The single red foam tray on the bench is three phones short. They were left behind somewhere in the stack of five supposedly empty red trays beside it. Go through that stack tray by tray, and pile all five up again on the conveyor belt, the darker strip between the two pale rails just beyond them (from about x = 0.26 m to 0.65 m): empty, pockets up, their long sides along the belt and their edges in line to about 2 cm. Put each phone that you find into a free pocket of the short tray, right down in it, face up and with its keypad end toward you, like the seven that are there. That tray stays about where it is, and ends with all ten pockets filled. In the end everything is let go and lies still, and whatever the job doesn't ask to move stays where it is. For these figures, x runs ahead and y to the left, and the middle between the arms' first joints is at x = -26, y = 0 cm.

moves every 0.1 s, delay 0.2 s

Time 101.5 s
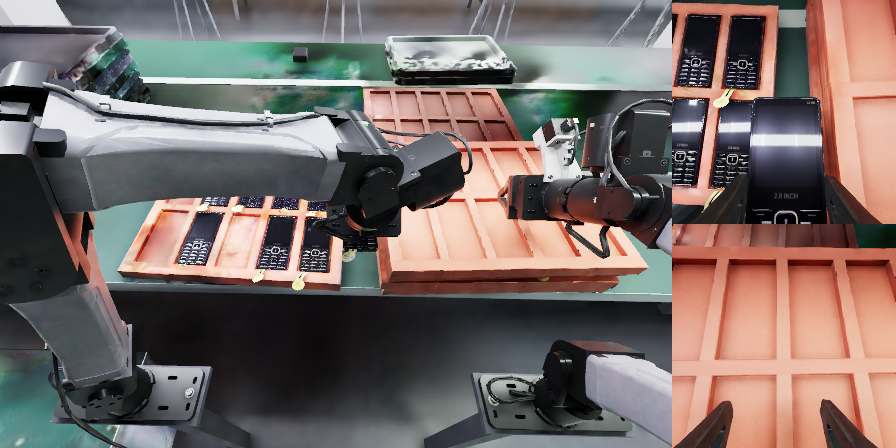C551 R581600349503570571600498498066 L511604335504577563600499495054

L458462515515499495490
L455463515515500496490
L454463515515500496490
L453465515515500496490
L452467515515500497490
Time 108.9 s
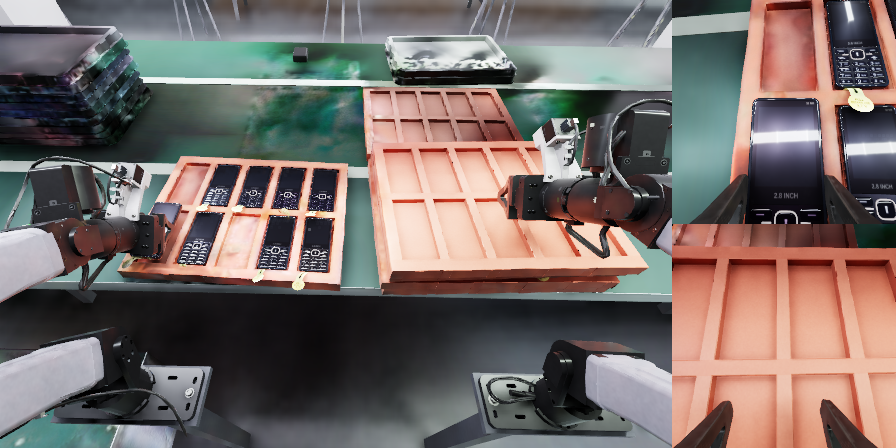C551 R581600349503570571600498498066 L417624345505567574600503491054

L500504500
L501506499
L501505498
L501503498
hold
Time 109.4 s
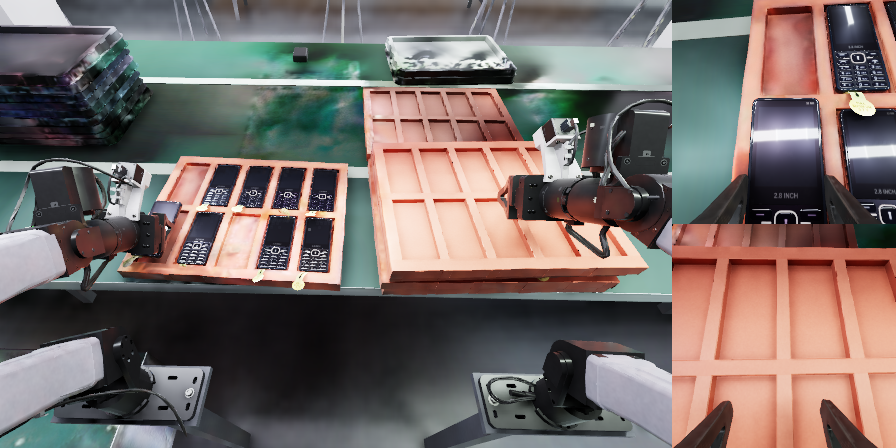C551 R581600349503570571600498498066 L417625346505565576600504491054

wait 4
L500504500497500499490
L500508500496500498490
L499511501494500498490
L499509502494500498490
L499508502495500498490
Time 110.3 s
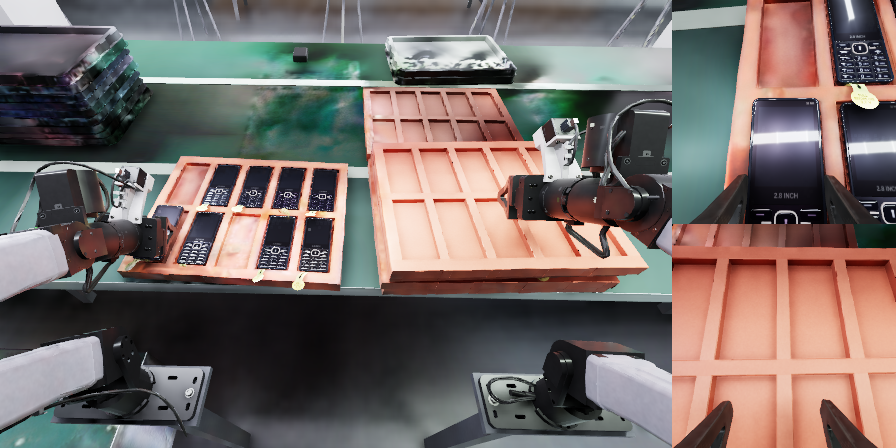C551 R581600349503570571600498498066 L417627345505567574600503490054

L499508502494500498490
L499507502494500498490
L499505501495500498490
L499504500496500498490
L499504499496500498490
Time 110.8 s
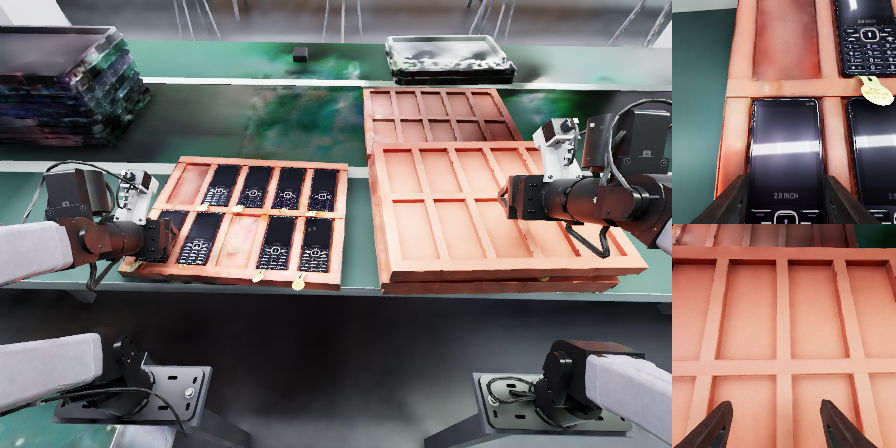C551 R581600349503570571600498498066 L417630346506571571599501490054

L499504499496500498490
L500504499496500498490
L500504498496500498490
L500504498496500498490
L500504498496500498490
L500504498496500499490
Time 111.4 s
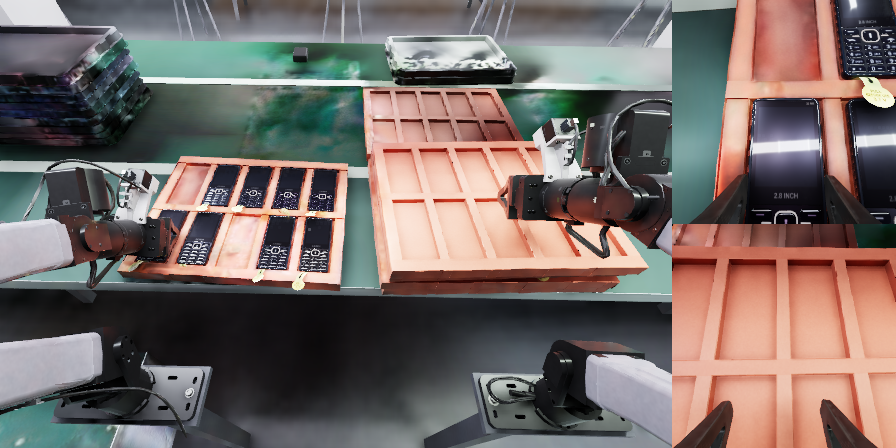C551 R581600349503570571600498498066 L417630347507571570599501490054

L500503498497500499490
L500503498497500499490
L500503498
L500503497
L500503497
L500503498497500499514
L500503497497500499512
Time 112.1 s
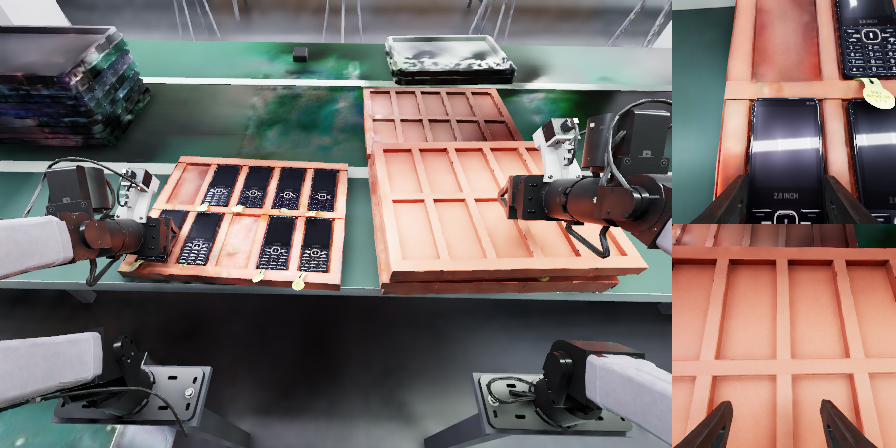C551 R581600349503570571600498498066 L417630347507571570599500490054

L500503497497500499511
L501503496
L501503496
L501503496
L501488496
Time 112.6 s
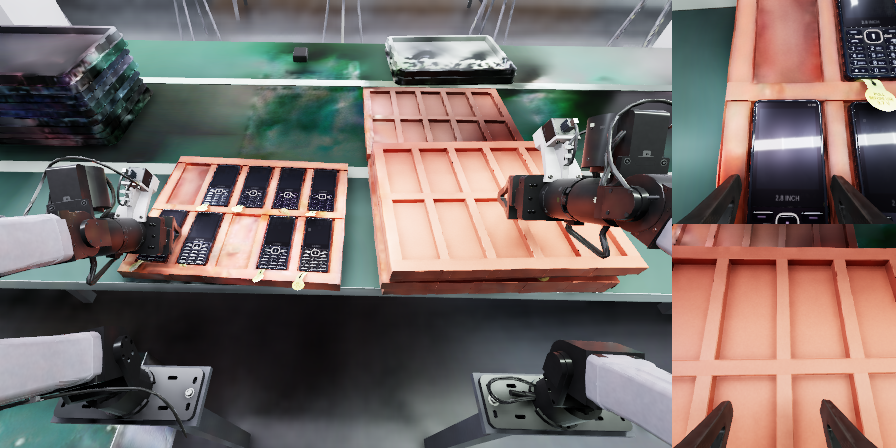C551 R581600349503570571600498498066 L417630347507572569600500490065

L501473496
L501457496
L501446497
L501440497
L501440494
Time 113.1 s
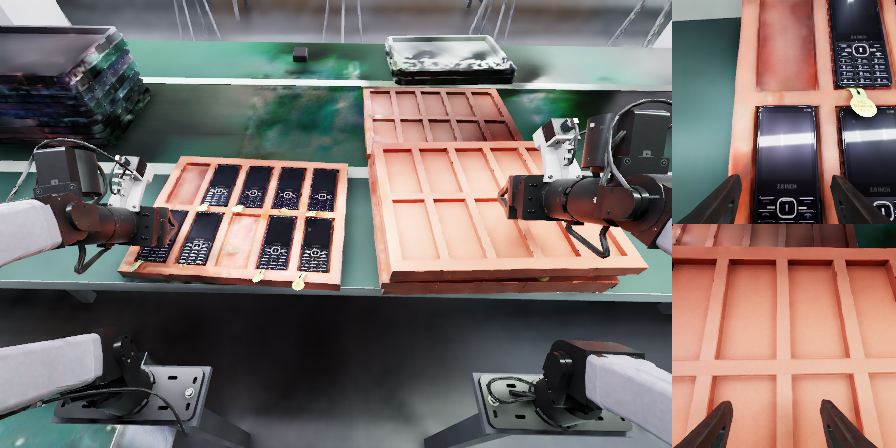C551 R581600349503570571600498498066 L417622347507573568599499490065

L497442492
L491443491
L487468491
L488492491
L491513492497502499500
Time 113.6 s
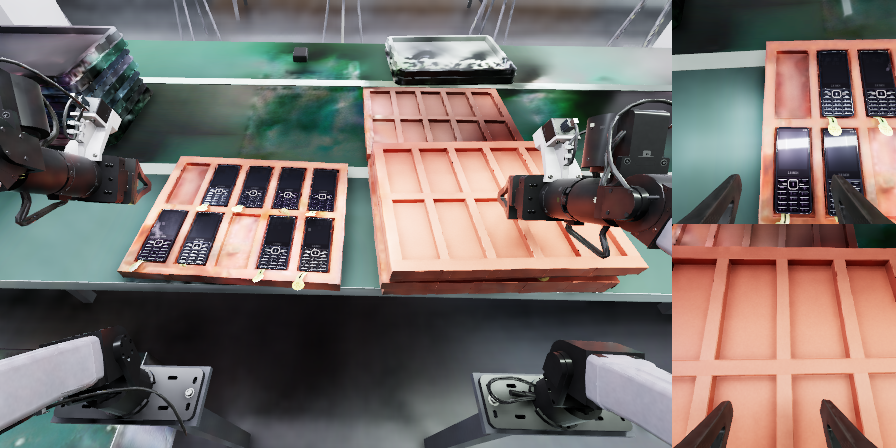C551 R581600349503570571600498498066 L414597349506572570600500491065

L493514495
L495512498
L495511499
L495510501
L494508502
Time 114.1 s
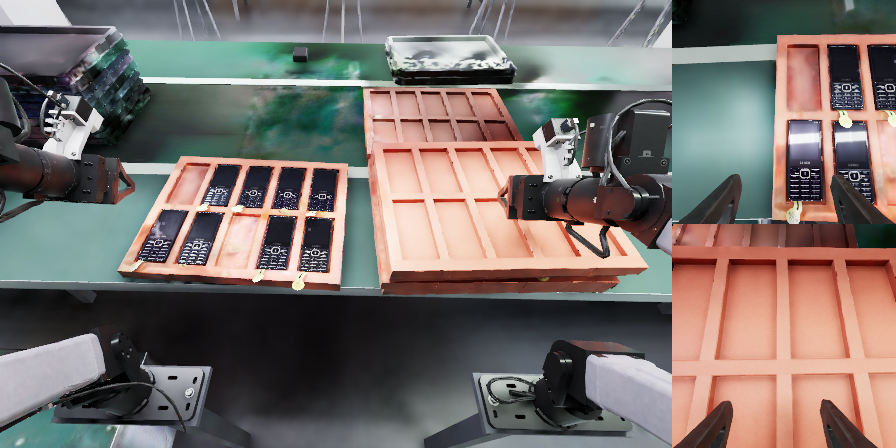C551 R581600349503570571600498498066 L409598346507574567600499491065

L493507504503501500500
L495504505504501501500
L496503505504501501500
L498501505504501501500
L498500506504501501500
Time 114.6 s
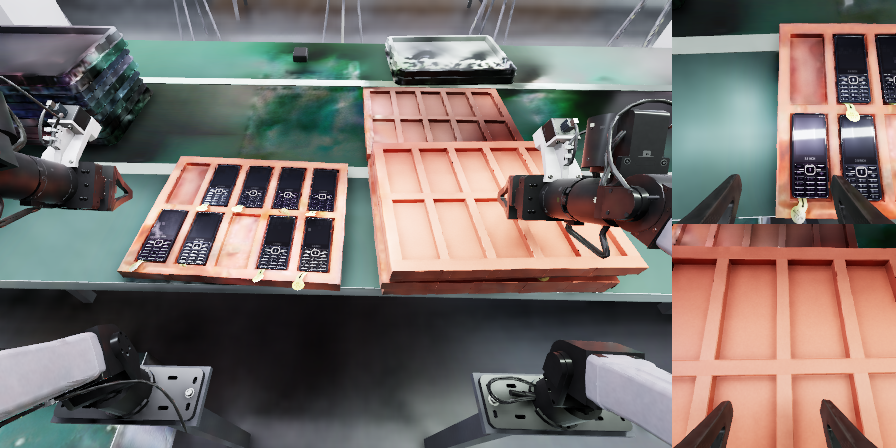C551 R581600349503570571600498498066 L407601345508575565600497491065

L498500506504501501500
L498499506504500501500
L498499505504500501500
L499499503503500501500
L499498502
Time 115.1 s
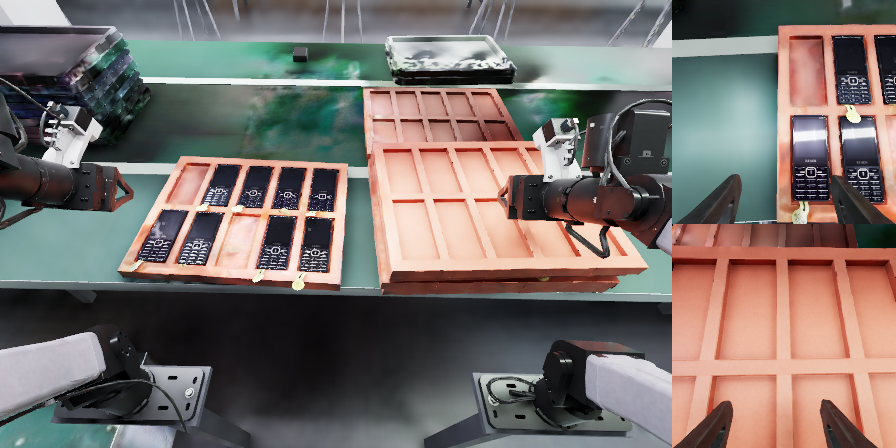C551 R581600349503570571600498498066 L407601346508575566599498490065

L500497501
L500497500
L500498499
hold
hold
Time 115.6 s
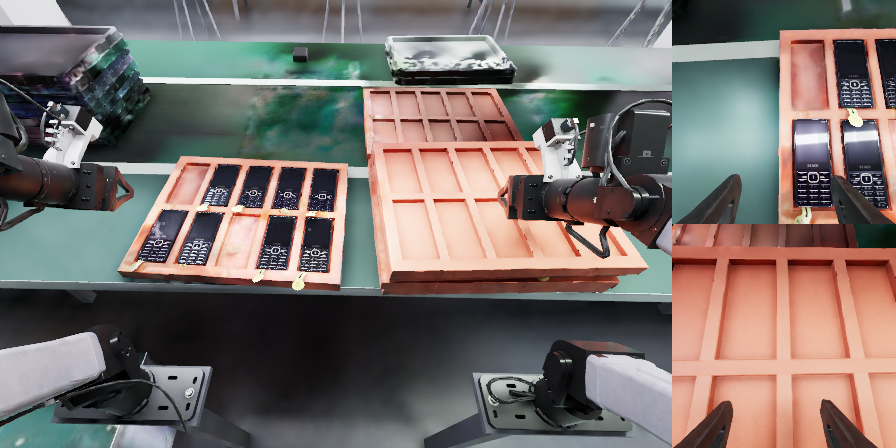C551 R581600349503570571600498498066 L407601347508573568599499490065

hold
hold
hold
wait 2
R503506499500500500467
R505511499500499500467
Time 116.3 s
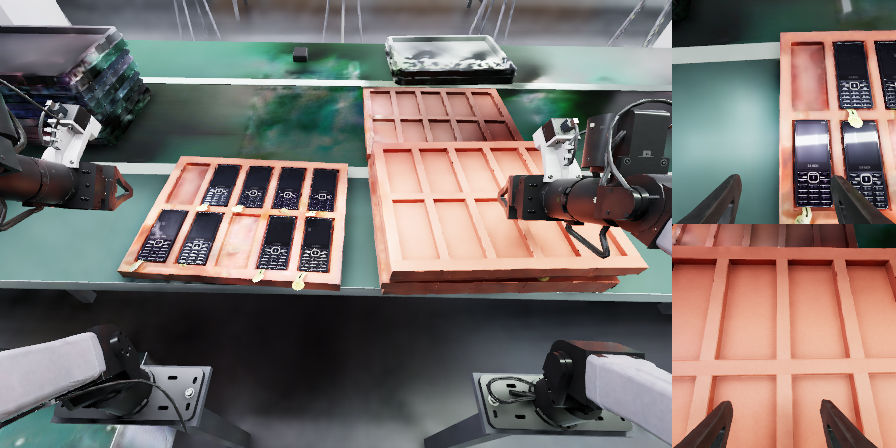C551 R581600349503570571600498498066 L407601347508573568599499490065

R506514499500499500482
R503515500
R499512502502497500500
R498511504502497500500
R498511504502498500500
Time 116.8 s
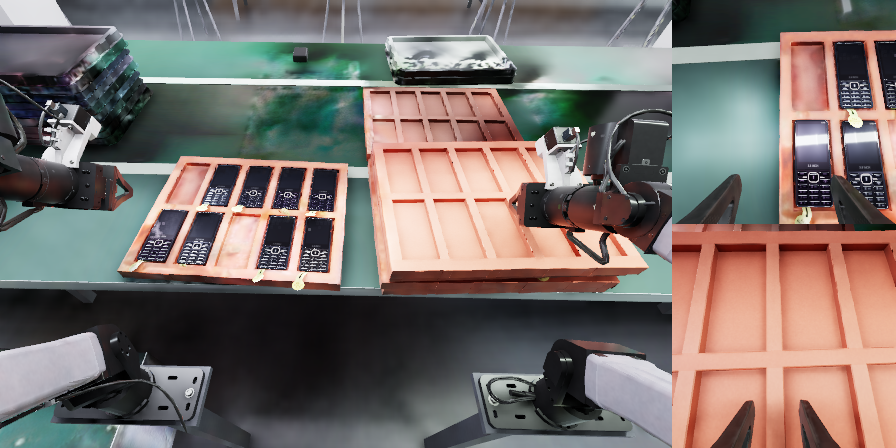C551 R583603348504572570600498496034 L407601347508573568599499490065

R499511504
R499512503
R499510503
R499507503
R499505504
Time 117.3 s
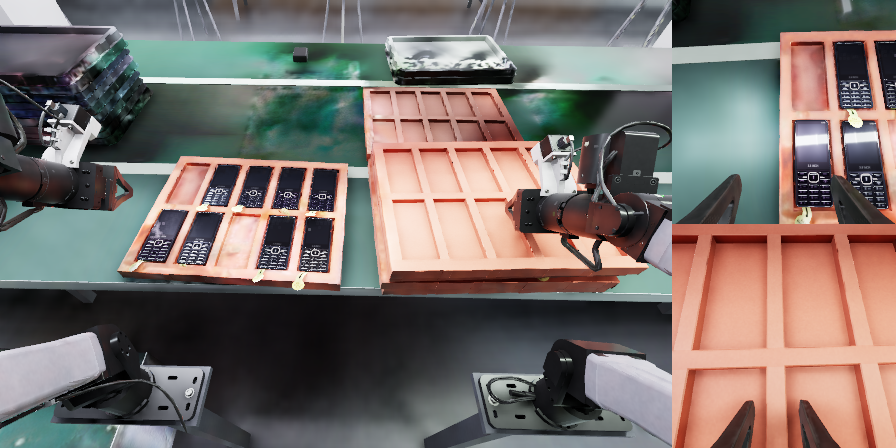C551 R583606348504571570600499496034 L407601347508573568599499490065

R499505503
R499506502
R499506501
R499505501
R499502501
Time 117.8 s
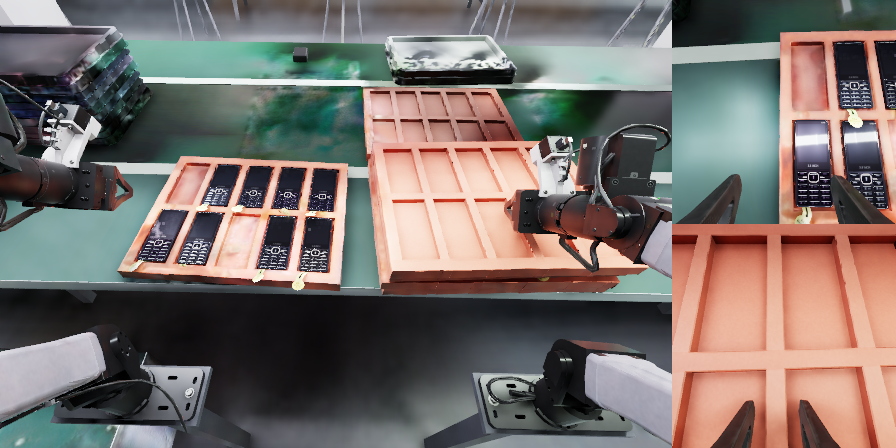C551 R583607349503570571600499497034 L407601347508573568599499490065

hold
hold
hold
hold
hold
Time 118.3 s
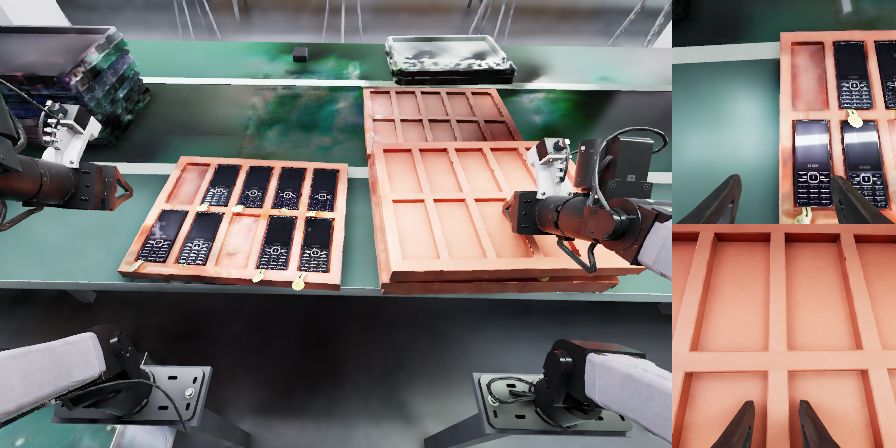C551 R583608349502570571600498498034 L407601347508573568599499490065

R500500500500500500465
R501500500500500500465
R501500500500500500486
R500500500500500500486
R500500500500500500486
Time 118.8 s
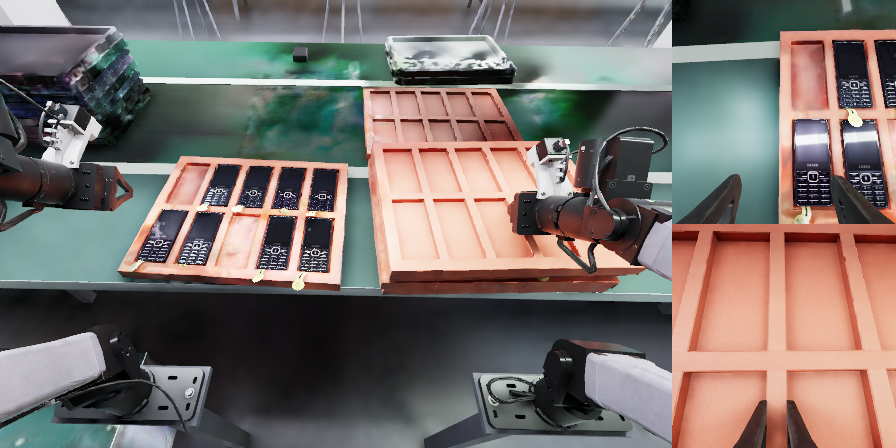C551 R583608349502570571600498498015 L407601347508573568599499490065

R500483500502500500490
R500465500504500500490
R500447510506500500490
R500431522509501500490
R500439539511501500490
R499458547508501500490
R499478545505501500490
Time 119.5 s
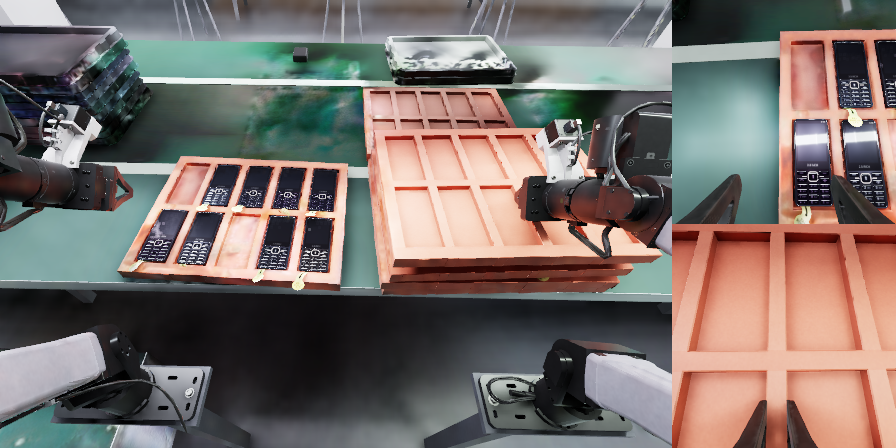C551 R583598351503568573600498498015 L407601347508573568599499490065

R498480548506502500490
R498471555510502500490
R499464560513503500490
R499464562513503500490
R499466561513503500490
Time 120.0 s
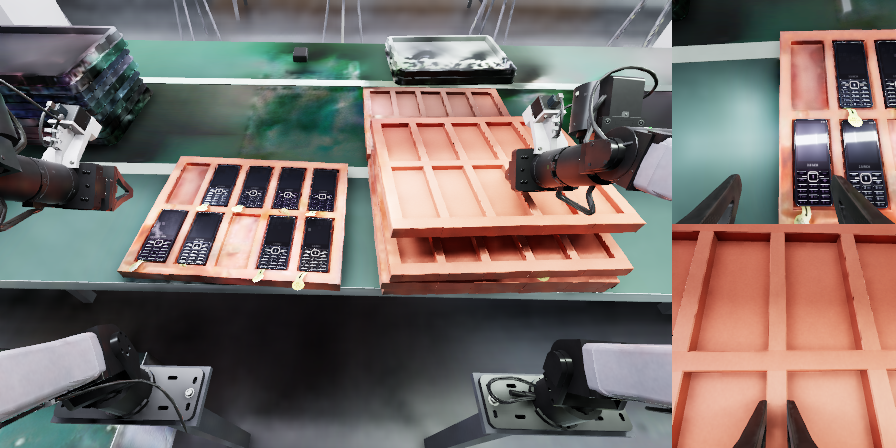C551 R583599365501573568600498500015 L407601347508573568599499490065

R498468562512503500490
R498469562511504500490
R498470562511504501490
R498470561511504501490
R498471561510504501490
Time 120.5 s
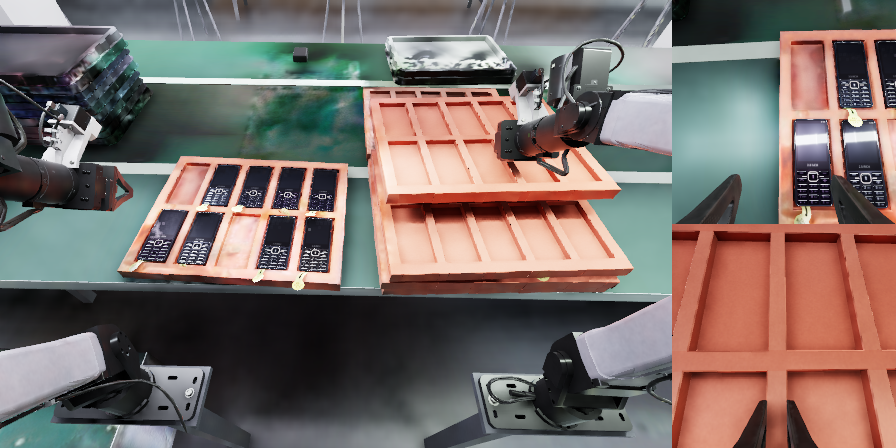C551 R583599384502572569600498499015 L407601347508573568599499490065

R497472560510503500490
R497473556509503500490
R496476553508503501490
R496478553507503501490
R496480544505503501490
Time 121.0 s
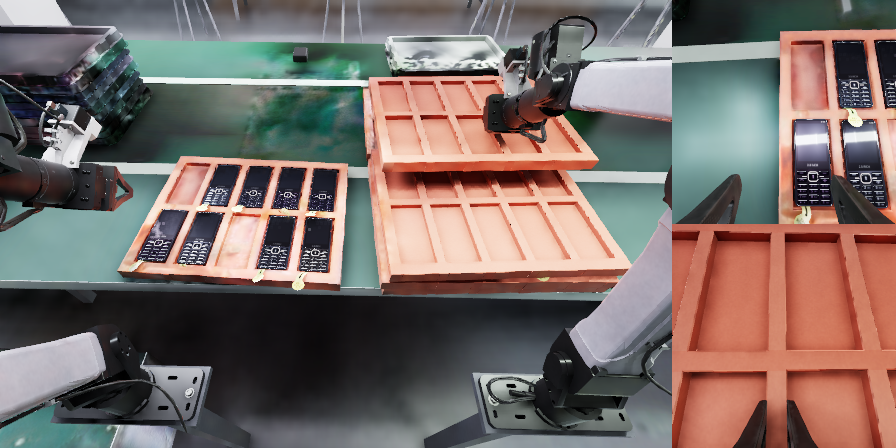C551 R584598404503570572600498498015 L407601347508573568599499490065

R495482543504503501490
R495483543504503501490
R495483535504503501490
R495484534504503501490
R495485534503503501490
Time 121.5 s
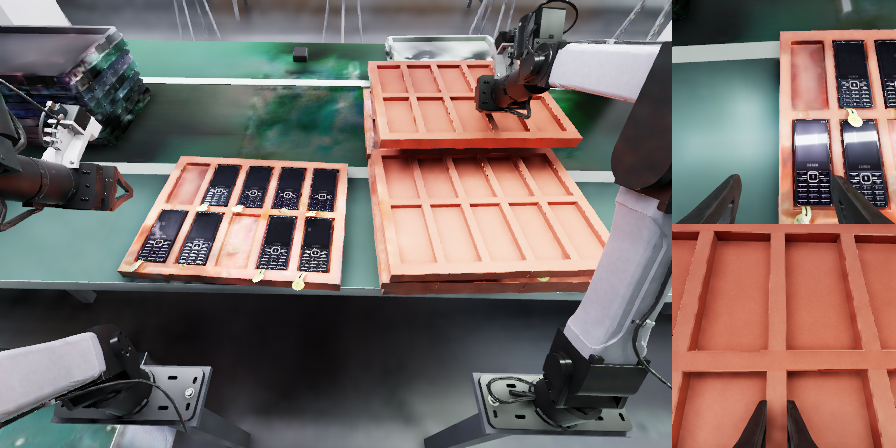C551 R584597420503568573600498498015 L407601347508573568599499490065

R494484541503503500490
R494487541503504500490
R494501534502503501490
R494513528501503501490
R495518522501503501490
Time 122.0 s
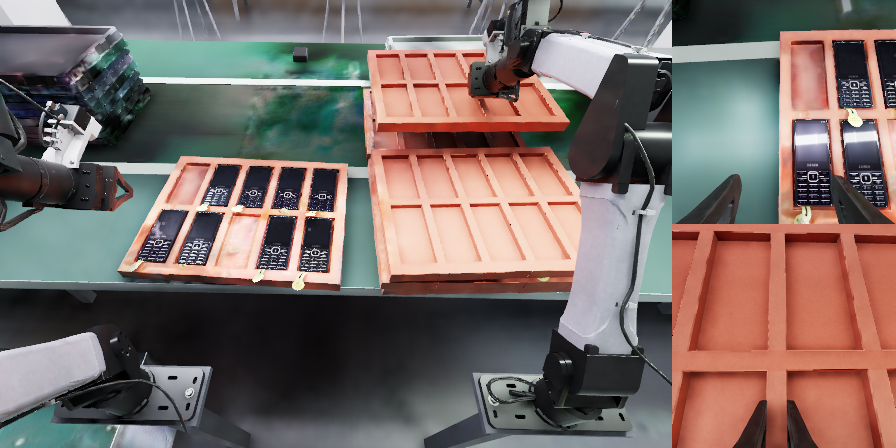C551 R584597434504567574600498497015 L407601347508573568599499490065

R495517516502503501490
R495509513504503501490
R494500513506503501490
R494499513507503501490
R494504512506503501490
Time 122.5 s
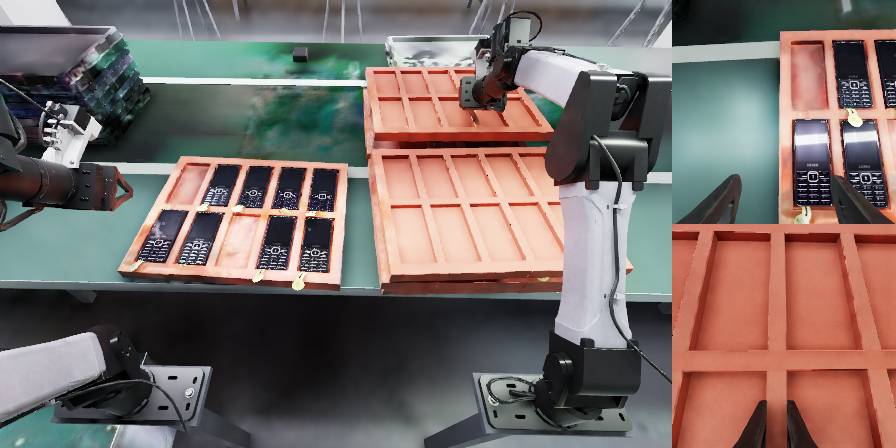C551 R584608439504571570600498497015 L407601347508573568599499490065

R494507510504503501490
R494507510504503500490
R494504511505503500490
R495502511505502500490
R494502511506502501490
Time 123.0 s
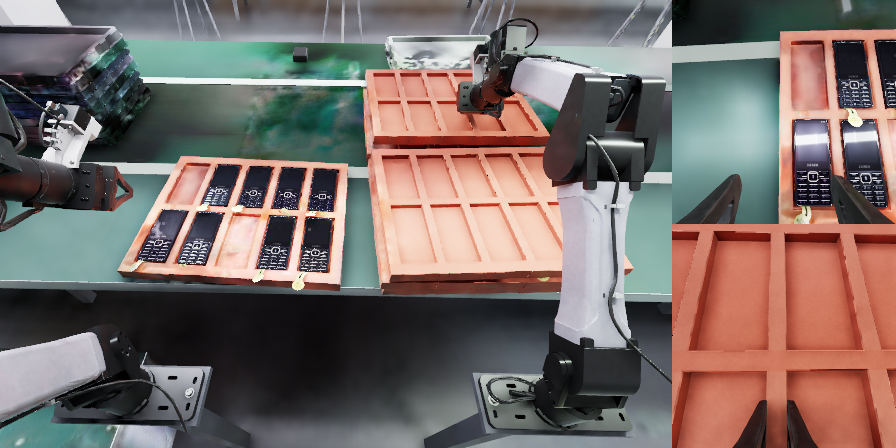C551 R584612440504570571600498496015 L407601347508573568599499490065

R494499510505502501490
R494497510505502501490
R494494510505502501490
R494492510506502501490
R494491510506502501490
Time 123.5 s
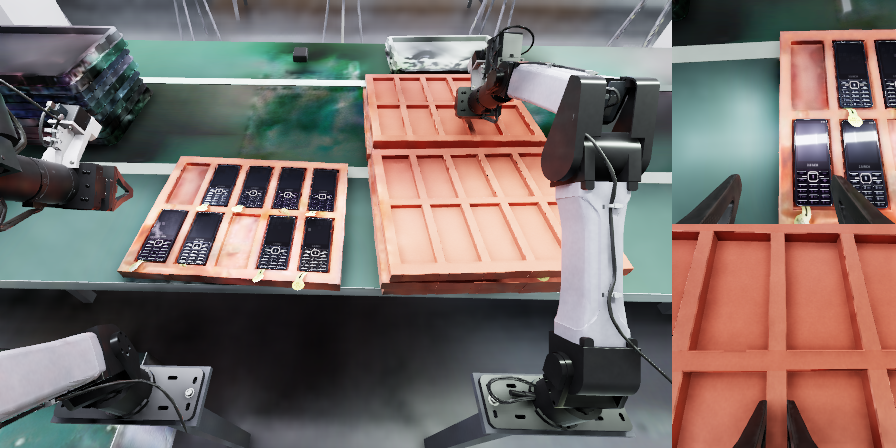C551 R584615440504571571600498496015 L407601347508573568599499490065

R494492510505502501490
R495493508504502501490
R496495506503502500490
R499493505503501500490
R501490504503501500490
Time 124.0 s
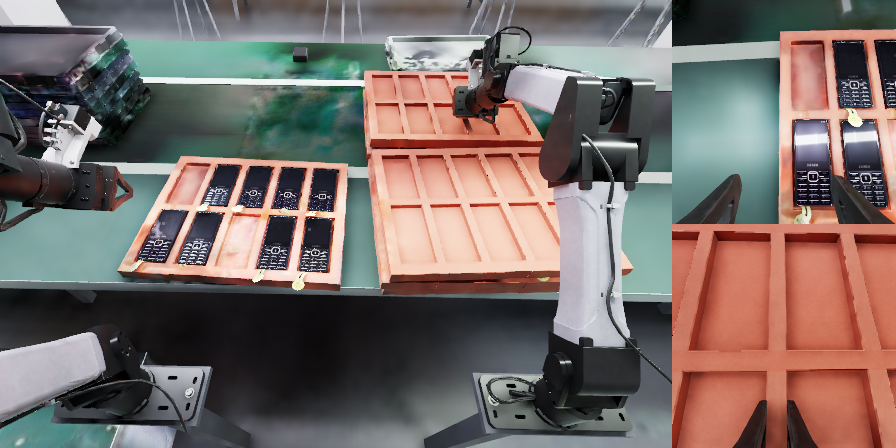C551 R583615441504569572600499495015 L407601347508573568599499490065

R503491504
R503492502
R502493502
R502495501
R502496501
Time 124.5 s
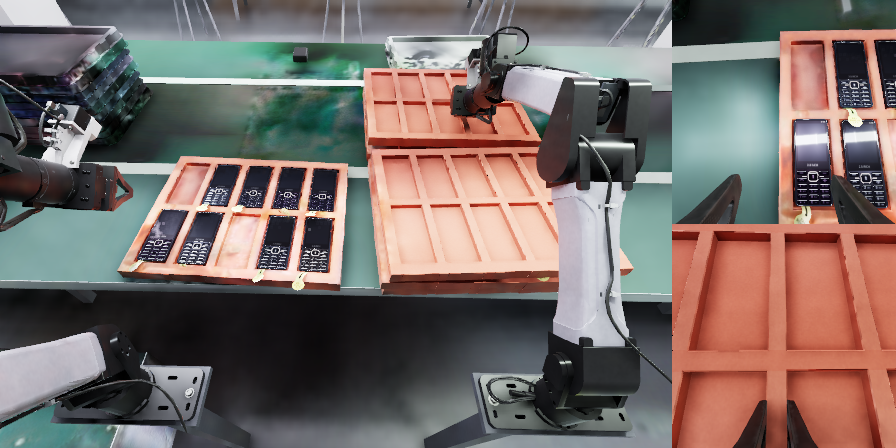C551 R582614442505568573600499495015 L407601347508573568599499490065

R502497500
R501498500
hold
hold
R500505499499500499490
